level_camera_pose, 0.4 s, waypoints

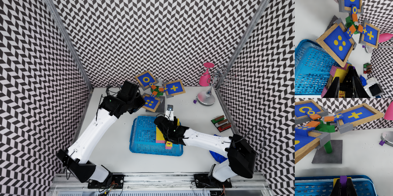R 121 723 444, 11 41 91, 99 -1 -11, 9. L -39 584 437, 37 73 58, 74 -61 29, 24. Camera 905, -1 78 63, 100 1 0
R530681361511541591599499489009 L490646359537573558574439529024

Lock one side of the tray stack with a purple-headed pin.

R530681361510543590599498490000 L490646359536573558575440529024
